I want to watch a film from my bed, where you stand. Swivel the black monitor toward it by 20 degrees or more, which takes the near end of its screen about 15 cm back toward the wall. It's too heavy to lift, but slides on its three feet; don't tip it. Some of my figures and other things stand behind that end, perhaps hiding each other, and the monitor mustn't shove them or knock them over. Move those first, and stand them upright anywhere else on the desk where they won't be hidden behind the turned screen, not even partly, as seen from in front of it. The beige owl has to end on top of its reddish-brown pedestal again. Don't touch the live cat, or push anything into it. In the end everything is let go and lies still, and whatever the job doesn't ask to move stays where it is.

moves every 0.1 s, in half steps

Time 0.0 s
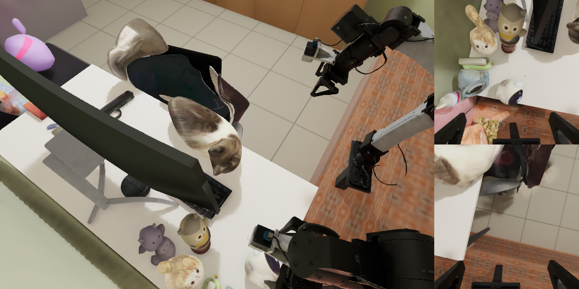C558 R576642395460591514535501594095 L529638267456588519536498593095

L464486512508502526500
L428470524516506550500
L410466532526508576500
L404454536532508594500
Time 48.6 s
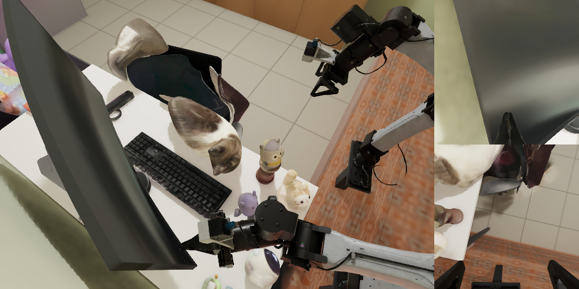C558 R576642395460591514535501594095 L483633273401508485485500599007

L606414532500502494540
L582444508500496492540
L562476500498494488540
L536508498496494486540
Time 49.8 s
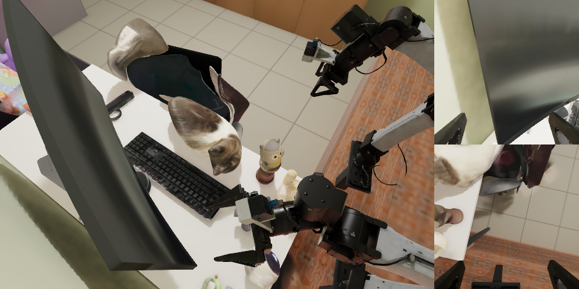C558 R576642395460591514535501594095 L497621276402511484484500599094

L502498502
hold
hold
hold
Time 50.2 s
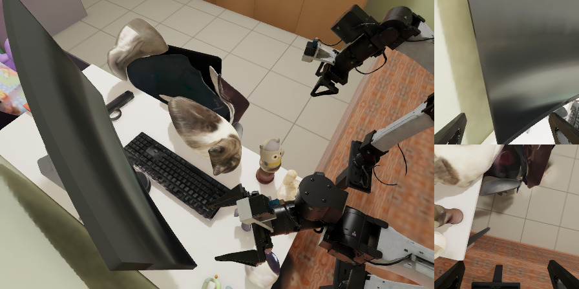C558 R576642395460591514535501594095 L497621276402511484484500599094

hold
hold
hold
hold
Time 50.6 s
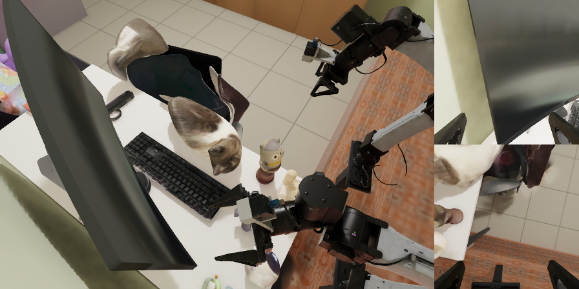C558 R576642395460591514535501594095 L497621276402511484484500599094

hold
hold
hold
hold
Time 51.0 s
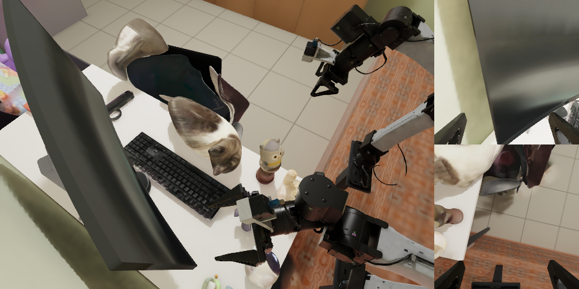C558 R576642395460591514535501594095 L497621276402511484484500599094

hold
hold
hold
hold
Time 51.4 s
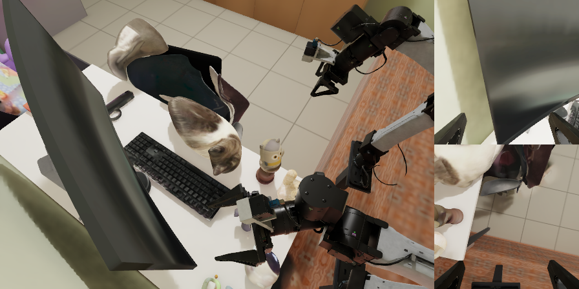C558 R576642395460591514535501594095 L497621276402511484484500599094

done
